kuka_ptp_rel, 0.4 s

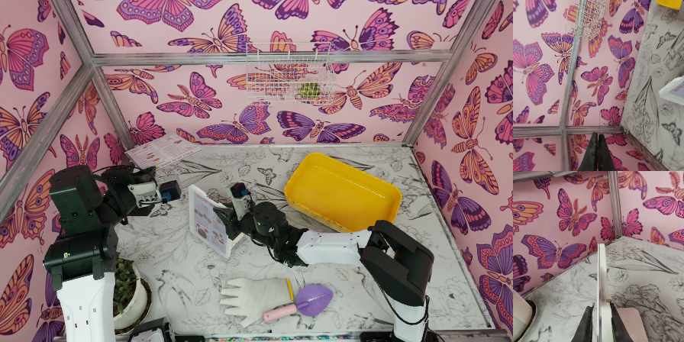R joints 57 112 65 38 3 13, 320 167 199, 58 80 -17, 77 -60 -23, 12. L joints 15 53 73 -41 31 83, 287 291 407, 90 -30 -31, -38 -21 -90, 0. Camera -113 71 911, 62 -1 -79, -2 -100 0

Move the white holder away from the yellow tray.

R: PTP_REL {A1 -0.11, A2 0.56, A3 -0.25, A4 -0.73, A5 -0.29, A6 0.20}
R: GRIP(60.0)
L: GRIP(0.0)
